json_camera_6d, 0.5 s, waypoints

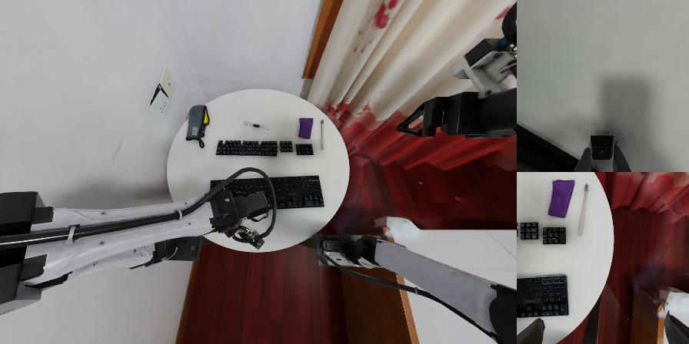R 359 -97 313, 1 -9 100, 100 0 -1, 92. L -73 170 526, 1 37 93, -68 68 -27, 15. Camera 573, -1 -38 -92
{"right": {"position": [0.359, -0.097, 0.313], "rotation": [0.002, -0.996, -0.085, 1.000, 0.003, -0.009], "gripper": 0.092}, "left": {"position": [-0.073, 0.170, 0.526], "rotation": [0.735, 0.627, -0.259, -0.678, 0.683, -0.271], "gripper": 0.015}}

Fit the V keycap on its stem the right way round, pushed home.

{"right": {"position": [0.359, -0.097, 0.312], "rotation": [0.002, -0.996, -0.086, 1.000, 0.003, -0.010], "gripper": 0.092}, "left": {"position": [-0.075, 0.172, 0.529], "rotation": [0.971, 0.222, -0.093, -0.240, 0.896, -0.373], "gripper": 0.039}}
